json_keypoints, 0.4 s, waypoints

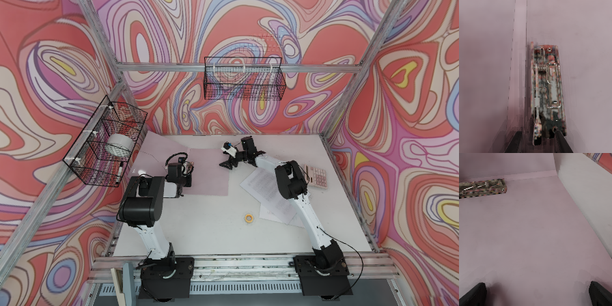R 539 91 18, 21 88 -43, 97 -23 0, 88. L 423 291 19, 73 -5 -69, -7 -100 0, 28. Camera -115 72 873, 63 -2 -78, -2 -100 1
{"right": {"points": [514.2, -14.1, 69.8, 486.9, 103.7, 18.0, 591.8, 78.5, 17.7]}, "left": {"points": [336.2, 296.9, 101.0, 421.6, 267.6, 18.5, 424.9, 315.0, 18.7]}}

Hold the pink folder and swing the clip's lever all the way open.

{"right": {"points": [511.8, -16.2, 60.0, 484.5, 100.2, 5.0, 589.0, 73.0, 1.7]}, "left": {"points": [337.0, 297.2, 102.2, 424.7, 270.6, 21.8, 427.1, 313.3, 21.7]}}
